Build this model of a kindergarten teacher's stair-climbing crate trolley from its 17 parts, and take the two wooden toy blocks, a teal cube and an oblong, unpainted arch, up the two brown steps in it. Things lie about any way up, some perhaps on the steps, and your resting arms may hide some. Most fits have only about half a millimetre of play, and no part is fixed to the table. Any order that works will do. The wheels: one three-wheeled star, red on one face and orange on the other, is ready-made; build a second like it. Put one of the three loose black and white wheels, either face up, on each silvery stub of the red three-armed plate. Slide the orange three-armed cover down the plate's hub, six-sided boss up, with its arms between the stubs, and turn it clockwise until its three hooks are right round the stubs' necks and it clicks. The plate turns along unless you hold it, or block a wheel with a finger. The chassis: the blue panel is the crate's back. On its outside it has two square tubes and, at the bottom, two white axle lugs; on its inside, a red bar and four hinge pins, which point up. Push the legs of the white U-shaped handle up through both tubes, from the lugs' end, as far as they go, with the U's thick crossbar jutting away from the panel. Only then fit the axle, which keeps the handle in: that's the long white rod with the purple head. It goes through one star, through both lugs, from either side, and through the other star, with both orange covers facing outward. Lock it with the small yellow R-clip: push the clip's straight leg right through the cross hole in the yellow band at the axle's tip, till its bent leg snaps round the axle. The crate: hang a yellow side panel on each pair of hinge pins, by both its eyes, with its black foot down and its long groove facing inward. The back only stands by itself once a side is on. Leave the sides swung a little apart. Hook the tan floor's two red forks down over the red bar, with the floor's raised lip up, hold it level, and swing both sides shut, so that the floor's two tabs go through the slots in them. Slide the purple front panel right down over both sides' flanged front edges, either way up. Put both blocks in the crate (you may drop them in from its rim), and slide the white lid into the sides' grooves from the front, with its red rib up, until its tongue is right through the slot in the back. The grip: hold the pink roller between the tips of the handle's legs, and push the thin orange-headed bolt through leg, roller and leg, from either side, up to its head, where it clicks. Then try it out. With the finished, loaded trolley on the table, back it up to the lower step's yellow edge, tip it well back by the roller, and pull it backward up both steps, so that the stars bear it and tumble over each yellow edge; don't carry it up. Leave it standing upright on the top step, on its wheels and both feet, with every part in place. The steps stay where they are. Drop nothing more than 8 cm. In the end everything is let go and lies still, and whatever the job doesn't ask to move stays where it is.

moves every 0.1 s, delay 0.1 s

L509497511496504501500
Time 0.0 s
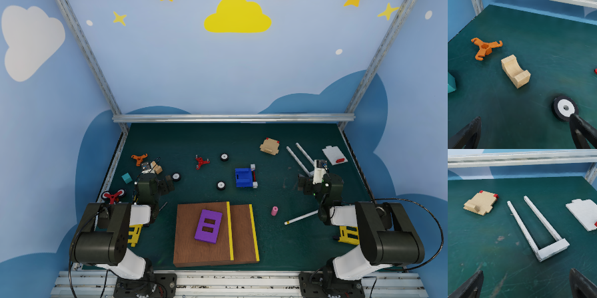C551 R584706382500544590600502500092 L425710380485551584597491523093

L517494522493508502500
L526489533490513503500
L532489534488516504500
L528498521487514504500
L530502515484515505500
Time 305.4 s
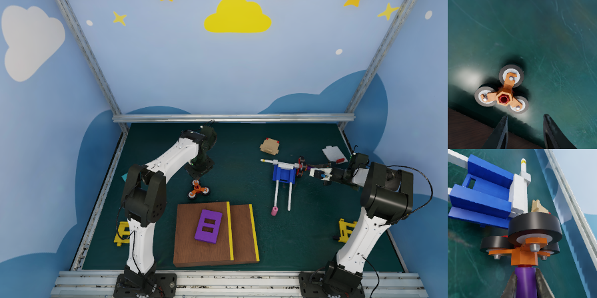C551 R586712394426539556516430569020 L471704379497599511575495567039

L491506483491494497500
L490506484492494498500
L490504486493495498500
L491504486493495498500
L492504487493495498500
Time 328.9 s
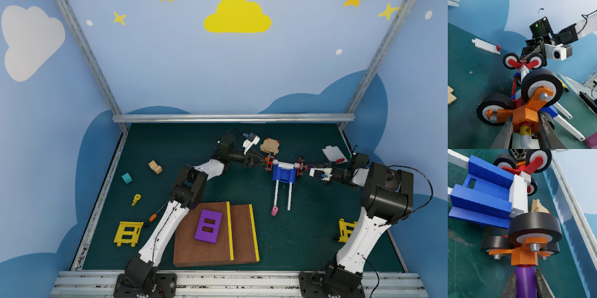C551 R586712394427539556516430569020 L542709402598503480485450415025

L503500500
L502500500
L502500500
hold
hold
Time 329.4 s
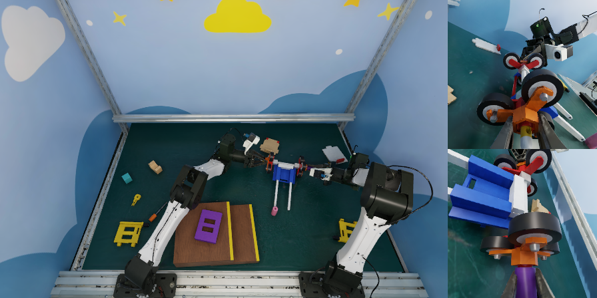C551 R586712394427539556516430569020 L542709402598504481485449415025

hold
hold
hold
L500500500500501500514
L500500500500501500510
L500500500500501499508
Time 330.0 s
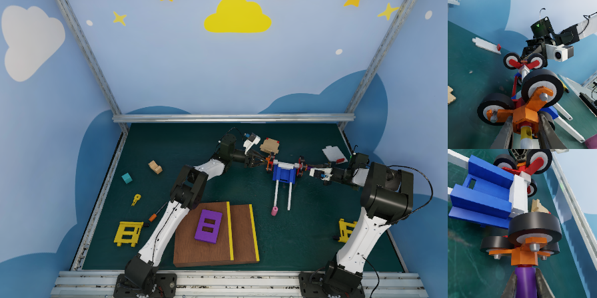C551 R586712394427539556516430569020 L543708402598504481485449415035

L499503499
L499505498
L499504498
L499501498
L495500500501500500500
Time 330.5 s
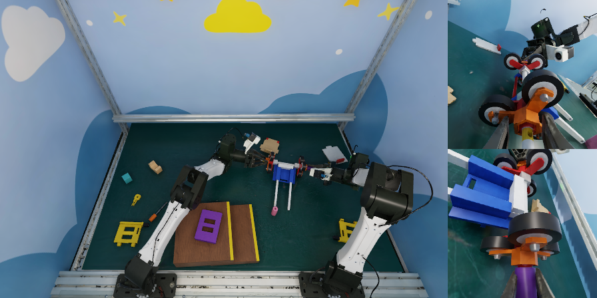C551 R586712394427539556516430569020 L543709402598503481485448416034

L490501502
L486502503
L485500502
L485497503
L484494505
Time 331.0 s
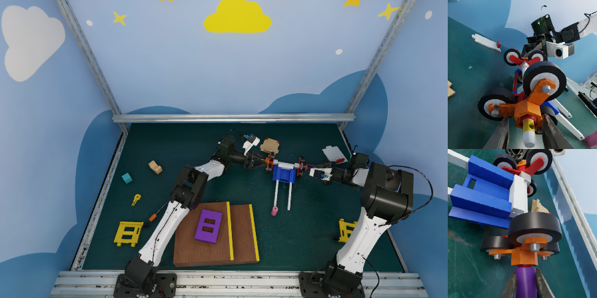C551 R586712394427539556516430569020 L541712401598504480485446417034

L484490505503499499500
L484488506504499499500
L483488506503499500500
L482488507
L484487507
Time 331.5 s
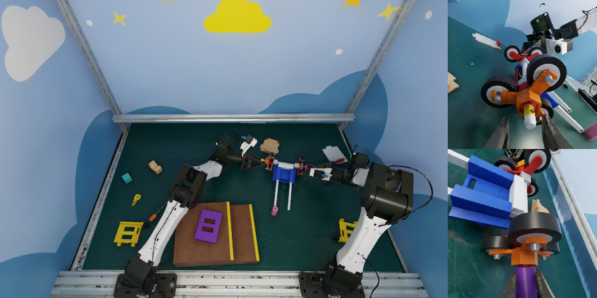C551 R586712394427539556516430569020 L539713401598504479484448416034

L487487506
L490487505
L491487504
L491487504
L491487504
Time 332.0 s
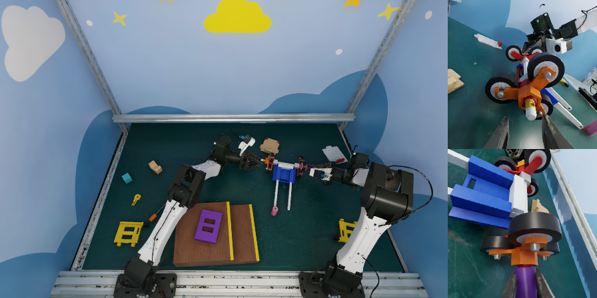C551 R586712394427539556516430569020 L537713402598504480485449416034

L493487504
L496487503
L500489500
L502491498
L503496497
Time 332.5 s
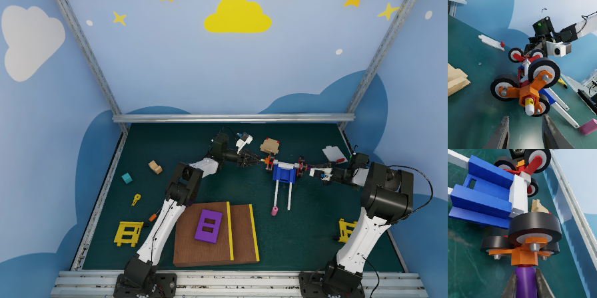C551 R586712394427539556516430569020 L535710404598504481486448416034

L503499498
L502501498
L502501499
hold
R500504500500500498490
R499508500499500496490
R499507500499500496490
R500510500499500496490
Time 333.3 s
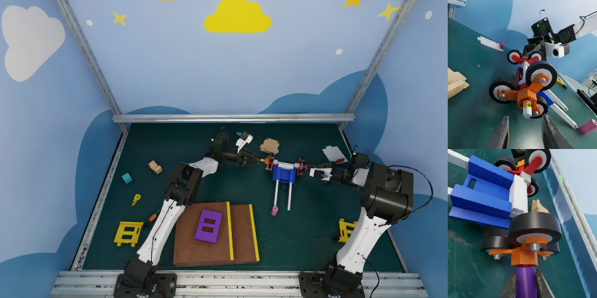C551 R586712394427539556515429569020 L535709404598504481486448416034

R500512500499500496490
R500514500499500497490
R500517500498501497490
R500519500498501497490
R500520500498501497490
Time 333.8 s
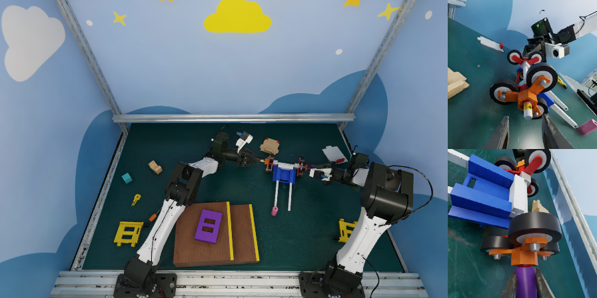C551 R586712394427539556514429569020 L535709404598504481486448416034

R500520500498501497490
R500519499498501497490
R500518499498501497490
R500517499497501498490
R500517499497501498490
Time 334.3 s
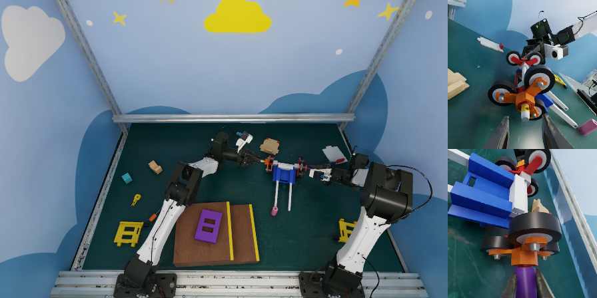C551 R586713394427539556514428568020 L535709404598504481486449415034

R500516499497501498490
R500511499498501497490
R502506501499501497490
R502502502
R503501502
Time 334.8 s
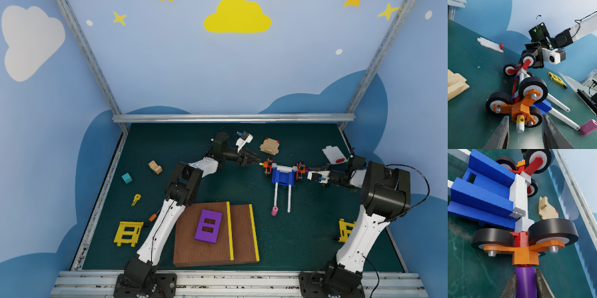C551 R585716393427541555513430570020 L535709404598504481486449415034

R503501501 L500502500
R502501501 L500502500
R502501501 L500502500
R502501501 L500502499
R502501501 L500502500
R502501501 L500502500
R502501501 L500502500
R502501501 L500502500
R502501501 L500502500
R502501501 L500502500
L500502499
L500502500
L500502500
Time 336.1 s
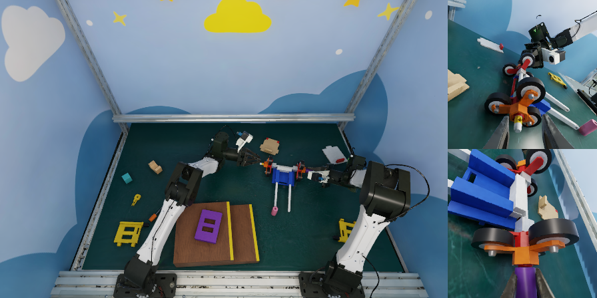C551 R585716394427541555513429569020 L535709404598504481486449415034

L500502500
L500502500
L500502500
L500502500
L493503502504498500500
L486504505508496501500
L484507505515493501500
L485504506520490502500
L487496509525489502500
L488498510527488503500
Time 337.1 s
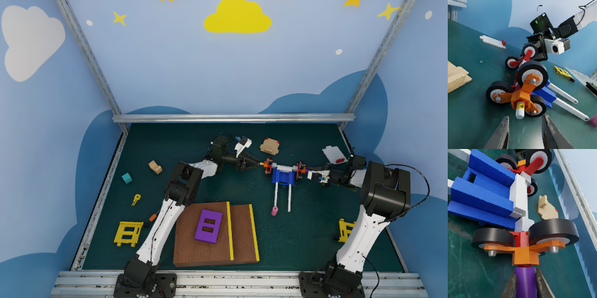C551 R585716394428541555513429570020 L533714402599508486490461408033

L489500510528488505500
L490500509528488506500
L492498508521490505500
L496496506516492505500
L500495505513493504500
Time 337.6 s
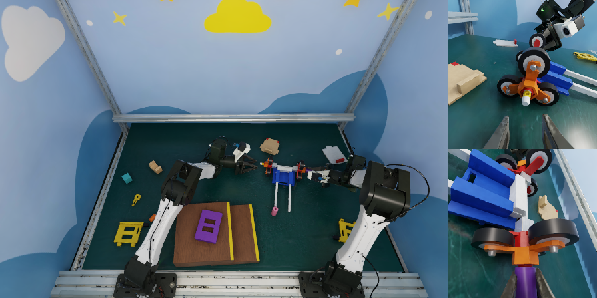C551 R585716394428541555513429570020 L531717403599514499500488401033

L502495503512494504500
L504494501511495504500
L503493500508496503500
L501492500505497502500
L500491500503498502500
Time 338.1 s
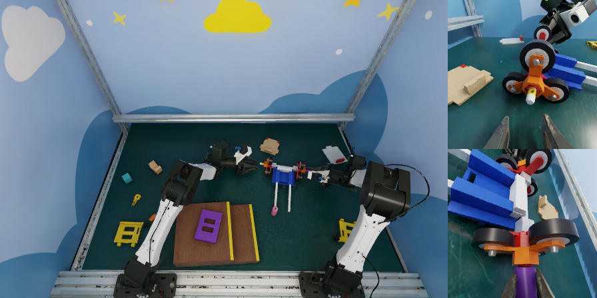C551 R585716394428541555513429570020 L532719404598517505505499400033

L499490500
L499490499
L498489499
L499489499
L499489501
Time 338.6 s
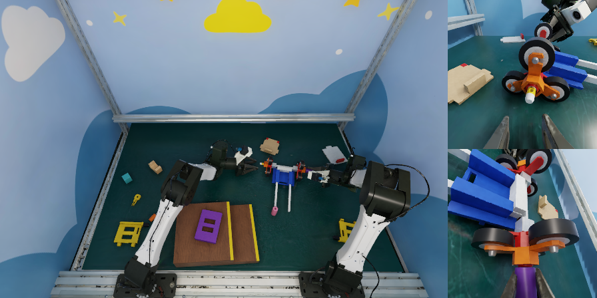C551 R585716394428541555513429570020 L532719404598518506506499400033

L500490501
L500492501
L500496501
hold
hold
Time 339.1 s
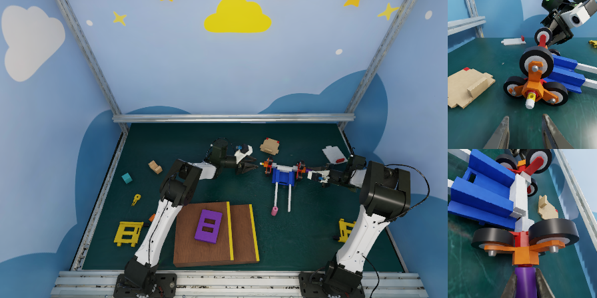C551 R585716394428541555513429570020 L532716404598518506507500400033

hold
L502500500
L505501499
L508501499
L511500498
L512500499
L512499500
L509499503
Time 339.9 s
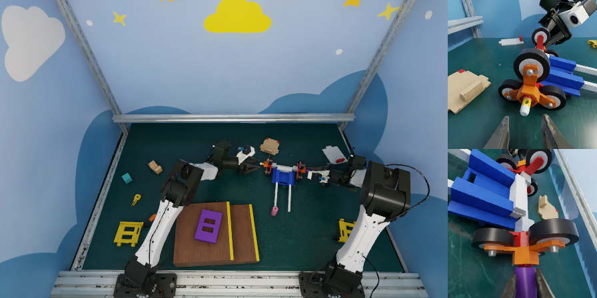C551 R585716394428541555513429570020 L535716402598519506506501400033

L509500503
L509502503500499499500
L508504502
L508505502
L509506502
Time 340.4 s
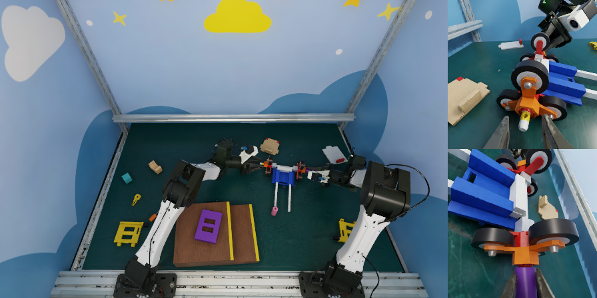C551 R585716394428541555513429570020 L538714402598518506506503400033

L507506503
L505509502
L502511502
L501512502
L501512502
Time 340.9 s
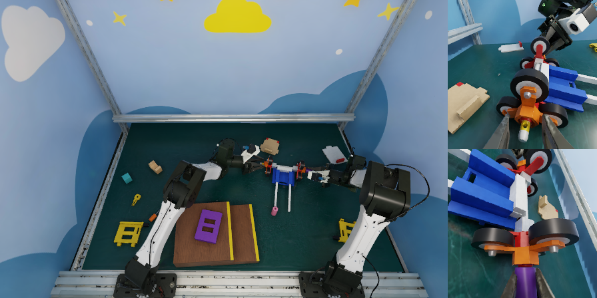C551 R585716394428541555513429570020 L539713402598517506506504400033

L501512502
L501512502
L501512501
L500511500
L500510500
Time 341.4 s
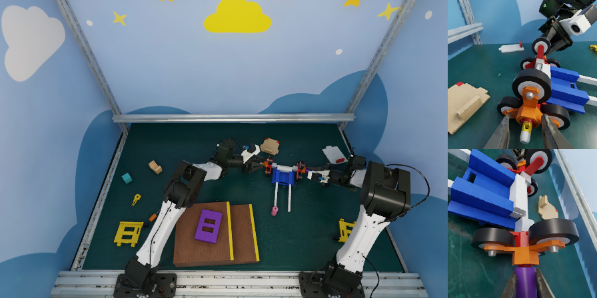C551 R585716394428541555513429570020 L540713403598517506506503400033

L500510500
L499510500
L499509500
L498502501
L499496501
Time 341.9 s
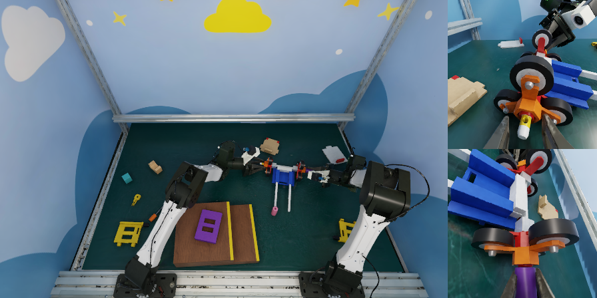C551 R585716394428541555513429570020 L540717402598518507507501400033

L499493500
L499493500
L499493499
L500493499
L500493499
L500493499
L500493499
L500493499
L500497499
L500502500500500500500
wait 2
L500501500500500500513
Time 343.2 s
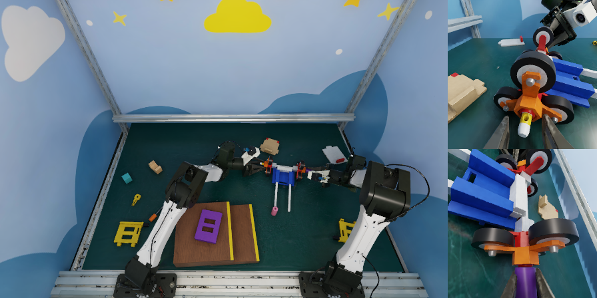C551 R585716394428541555513429570020 L540718402598518507507500400033

L499502501500500500513
L499502500500500500507
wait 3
L496501501
L491500501500499500500
L487500501
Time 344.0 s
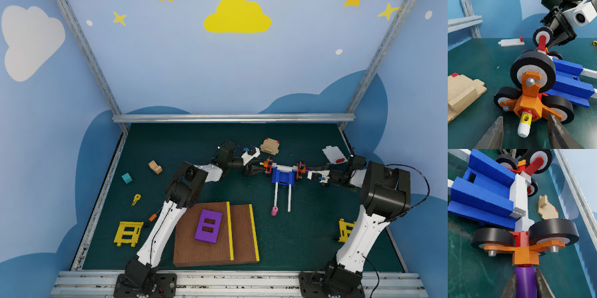C551 R585716394428541555513429570020 L540718402598519507507500400046

L484497501
L486493503
L486493504
L487492504
L487491503
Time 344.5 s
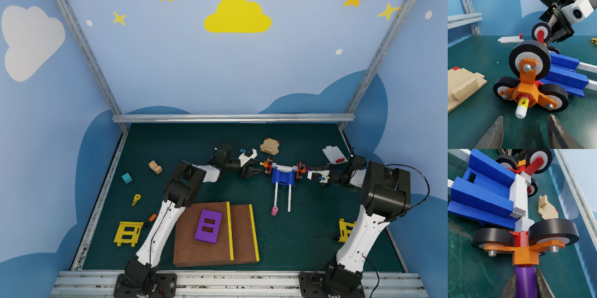C551 R585716394428541555513429570020 L536719401598519507507500400046

L486491502
L487491503
L490491503
L493491503
L495491503
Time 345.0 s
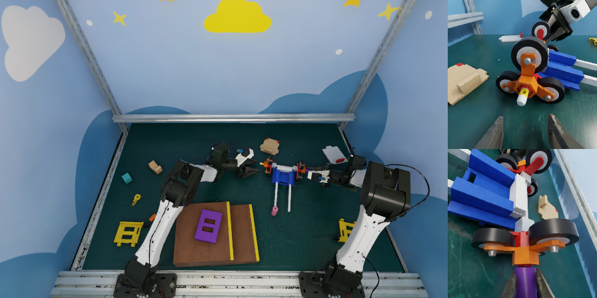C551 R585716394428541555513429570020 L533719401598519507507499400046

L496491503
L496491503
L496491503
L496491503
L498491502
L500492501
L501495500
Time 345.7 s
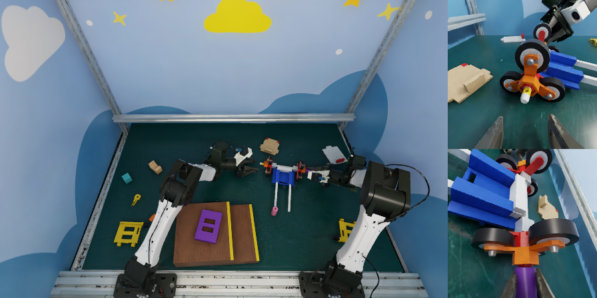C551 R585716394428541555513429570020 L532717402598519508508500400046

L502499499
hold
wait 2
L489499502499499501500
L478497505498497502500
L466494513496494504500
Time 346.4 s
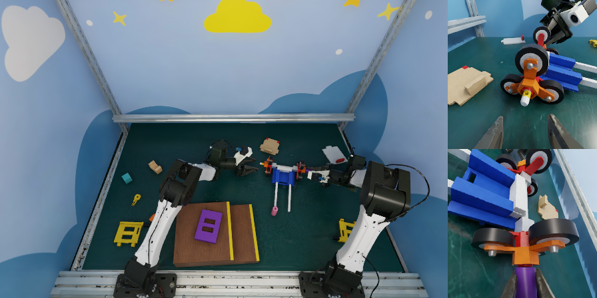C551 R585716394428541555513429570020 L530717402598519508508499400046

L459490522495491506500
L460490524494490506500
L462495523492488508500
L463501522489487510500
L466505520488487511500
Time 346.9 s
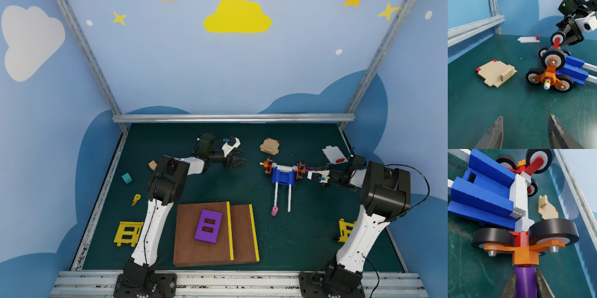C551 R585716394428541555513429570020 L516710411595524519520496402046

L463504522488485513500
L460499525488484514500
L465496522490485512500
L462494520490485513500
L459496517489484514500
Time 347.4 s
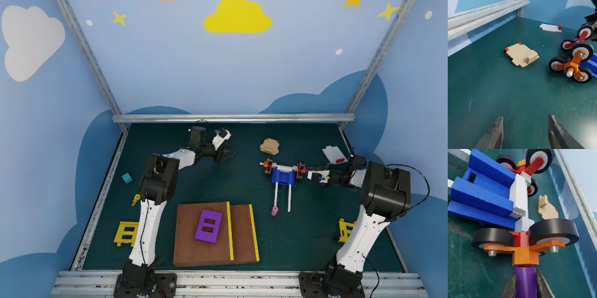C551 R585716394428541555513429570020 L503708419587538530537487408046

L464499513489487513500
L459499511489486514500
L455500508488486514500
L460501504489487513500
L456500501488487514500
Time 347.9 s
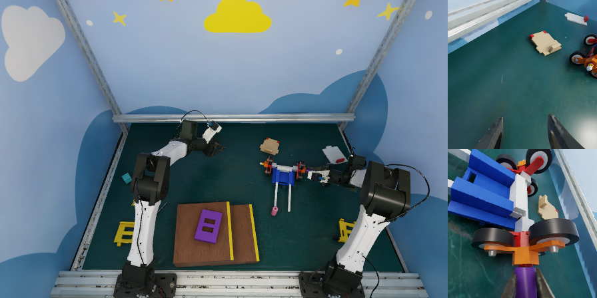C551 R585716394428541555513429570020 L489706423576553538553482417046

L454500498487487515500
L459500497488489514500
L455501494488488514500
L452502490487488515500
L455503488487489514500
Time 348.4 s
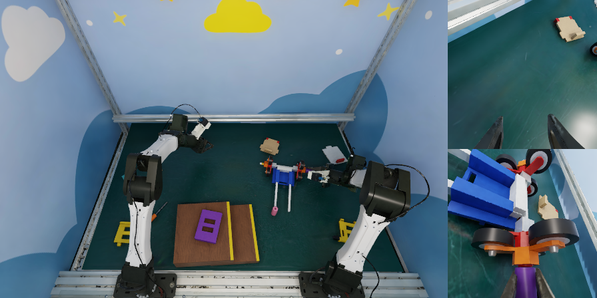C551 R585716394428541555513429570020 L476705423564566540565481427046

L454502485487490515500
L453502482486490515500
L455503480486491515500
L454503477486491515500
L452503474485491515500
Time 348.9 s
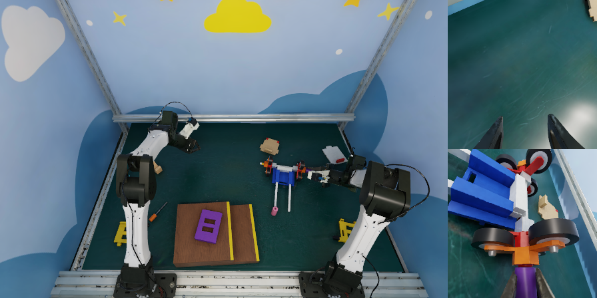C551 R585716394428541555513429570020 L459705419547580537578482440046

L454503472485491515500
L454502470484492515500
L454503467484492515500
L455503466483493514500
L455503462483493514500
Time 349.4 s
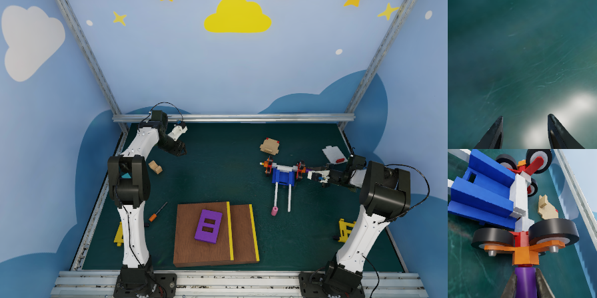C551 R585716394428541555513429570020 L444705411532590529586485451046

L455503460482494514500
L456502458481494515500
L457502455480495514495
L458502453479495514495
L459501452479496514500
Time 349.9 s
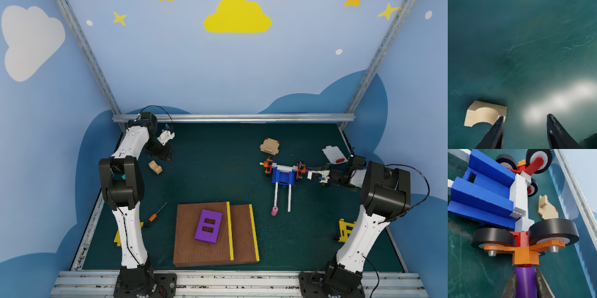C551 R585716394428541555513429570020 L429706401517597516591490461041

L460499450479496514500
L461498449479497513500
L461498446478497513500
L471500455481498510500
L473505452479499509500
